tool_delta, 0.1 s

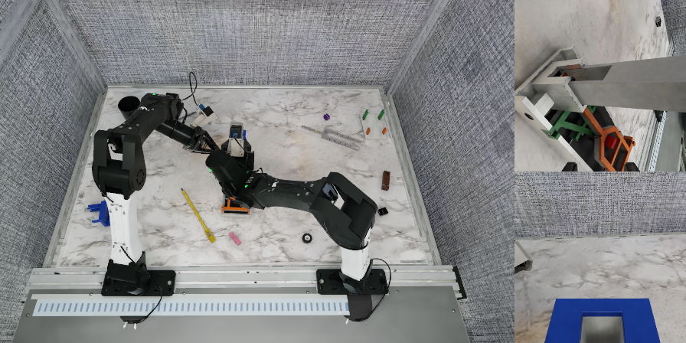R -44 751 519, 3 25 97, 100 1 -3, 37. L -120 809 522, 84 51 -21, 40 -82 -41, 28. Camera 923, 2 87 48, 100 -2 0

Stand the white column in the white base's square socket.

R486500504500500500505 L500500500500500500501
